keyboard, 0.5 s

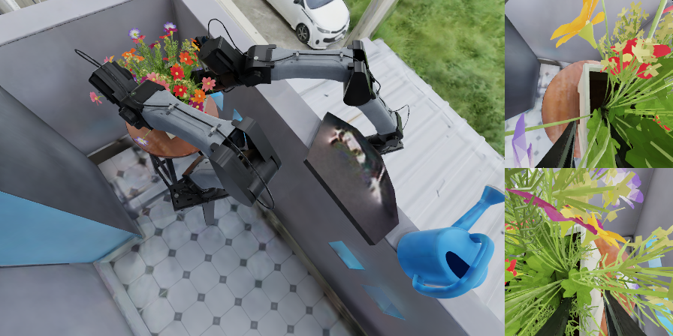R -82 646 493, -66 69 28, 68 41 60, 38. L -200 632 403, -15 79 59, 71 -33 62, 38. Camera 769, 14 93 34, 99 -15 0

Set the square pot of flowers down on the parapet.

R> x17 L> x18
